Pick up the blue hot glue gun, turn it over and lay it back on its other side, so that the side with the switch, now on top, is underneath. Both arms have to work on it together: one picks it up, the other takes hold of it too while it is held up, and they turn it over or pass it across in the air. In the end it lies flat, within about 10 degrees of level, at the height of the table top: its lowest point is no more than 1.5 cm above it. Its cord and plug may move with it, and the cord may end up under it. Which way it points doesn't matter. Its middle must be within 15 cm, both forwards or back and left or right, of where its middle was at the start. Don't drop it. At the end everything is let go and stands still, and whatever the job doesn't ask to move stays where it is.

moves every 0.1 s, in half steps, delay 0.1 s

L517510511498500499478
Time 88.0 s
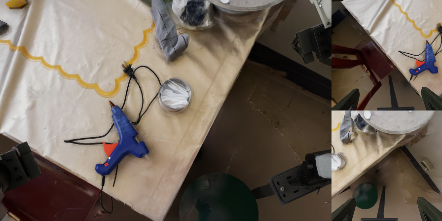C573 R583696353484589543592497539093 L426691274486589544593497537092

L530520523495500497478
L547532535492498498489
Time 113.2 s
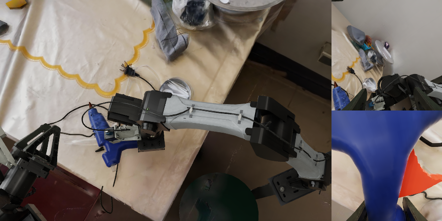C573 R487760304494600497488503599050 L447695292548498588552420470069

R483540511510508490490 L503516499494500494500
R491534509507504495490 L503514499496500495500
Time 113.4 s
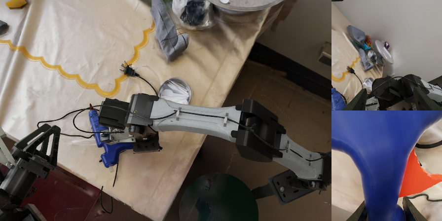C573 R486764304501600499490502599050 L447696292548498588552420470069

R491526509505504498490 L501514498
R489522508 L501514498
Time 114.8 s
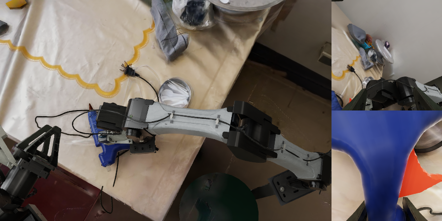C573 R484770305500600501492499600050 L447697292548499588551419471069

R510522499501500494490 L500504500
R510522499501500494490
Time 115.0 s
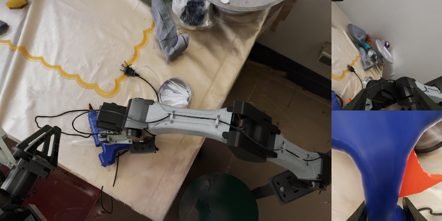C573 R484770305500600501492499600050 L447697292548499588550418472069

R510522499499500493490
R510522499499500493490
R510522499501500494490
R510522499501500494490
R510522499501500494490
R510522499499500493490
R510522499499500493490
R510522499501500494490
R510520499501500494490
R512522500499500493490
R510522499499500493490
R510522499501500494490
R510520499501500494490
R512520500499500493490
R512522500499500493490
R510520499501500494490
R510528499501500494490
R512536500499500493490
R512536500500500491490
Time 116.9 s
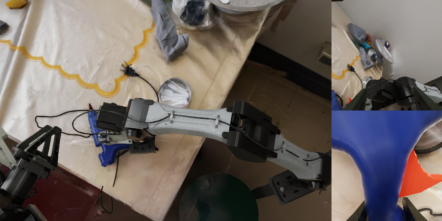C573 R484770305499600501492499600050 L447697292548499588550418472069

R513532498500500491490
R513532498500500491530
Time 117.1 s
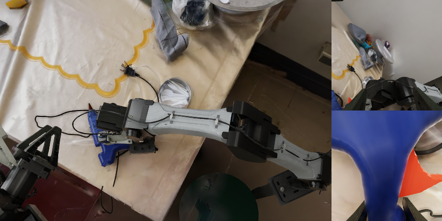C573 R483770305499600502492498600050 L447697292548499588550418472069

R513532498500500491530
R513532498500500491524
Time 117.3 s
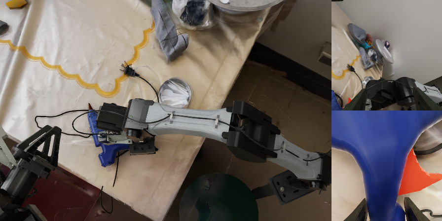C573 R483770305499600502492498600066 L447697292548499588550418472069

R514532499500500491500
R514528499500500491500
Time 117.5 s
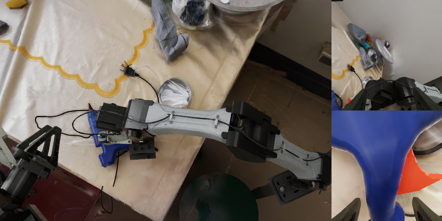C573 R483771305499600502492498600078 L447697292548499588550418472069

R512520500499500493500
R510492499
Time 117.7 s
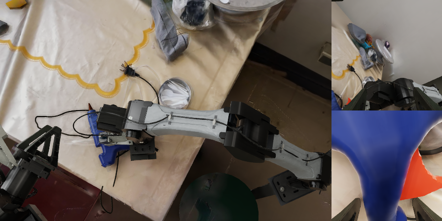C573 R484773305501600501492499600078 L447697292548499588550418472069

R510470499
R514432499
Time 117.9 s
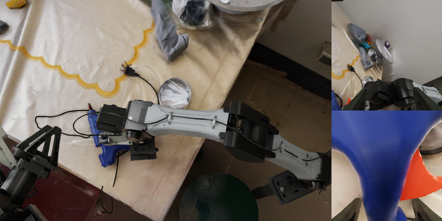C573 R485773305502600501492499600078 L447697292548499588550418472069

R510394499
R523374496502498508500
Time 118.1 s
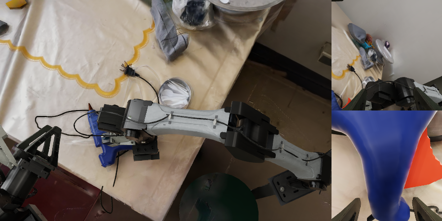C573 R488770304507600500492501600078 L447697292548499588550418472069

R532356495505500516500
R530374496504500518500
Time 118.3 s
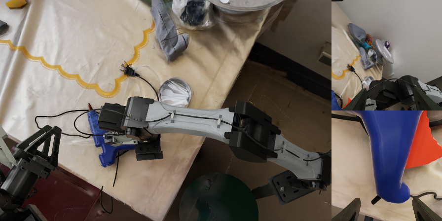C573 R491764304508600500492501600078 L447697292548499588550418472069

R531410494503498511500
R530454496
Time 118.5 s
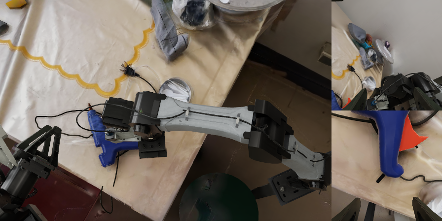C573 R492753303502600501492499600078 L447697292548499588550418472069

R531478494
R528474495
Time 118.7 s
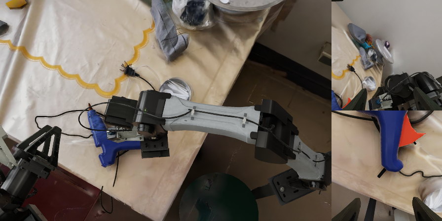C573 R493753303503600501492499600078 L447697292548499588550418472069

R525462496
R523456496503500506500
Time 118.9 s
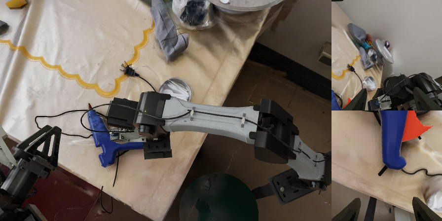C573 R495754303505600500492500600078 L447697292548499588550418472069

R518458496503500506500
R514464499
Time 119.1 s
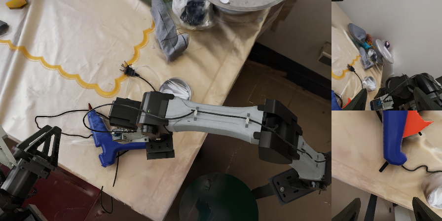C573 R497752302505600501492500600078 L447697292548499588550418472069

R510470499
R509472500
